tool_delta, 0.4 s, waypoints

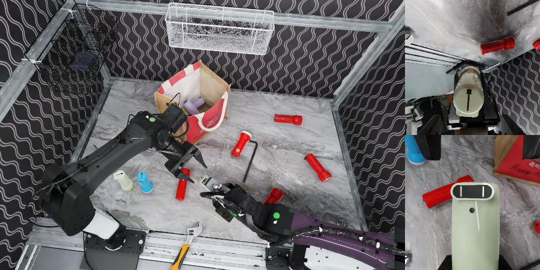R 67 736 239, -47 64 61, 63 -24 74, 41. L 0 676 284, 65 69 -32, 65 -29 70, 58. Camera 884, 2 85 53, 100 -2 0

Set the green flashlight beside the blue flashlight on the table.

R500500500500500500471 L504495544501495498501
